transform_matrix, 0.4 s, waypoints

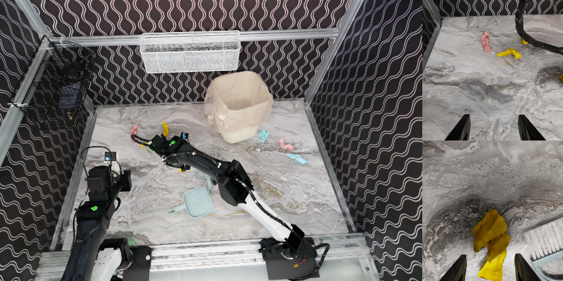R 371 86 41, 36 -10 -93, -26 -96 0, 48. L 278 302 163, 81 0 -58, 0 -100 0, 50. Camera -137 -6 974, 55 -3 -83, -6 -100 0
right matrix: 0.896 -0.263 0.359 0.371 -0.243 -0.965 -0.101 0.086 0.373 0.003 -0.928 0.041; gripper: 0.048
left matrix: 0.580 -0.002 0.815 0.278 -0.004 -1.000 0.000 0.302 0.815 -0.003 -0.580 0.163; gripper: 0.050

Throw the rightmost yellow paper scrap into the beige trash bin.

right matrix: 0.902 -0.249 0.353 0.380 -0.225 -0.968 -0.107 0.083 0.369 0.017 -0.929 0.014; gripper: 0.044
left matrix: 0.581 -0.001 0.814 0.278 -0.004 -1.000 0.002 0.302 0.814 -0.005 -0.581 0.163
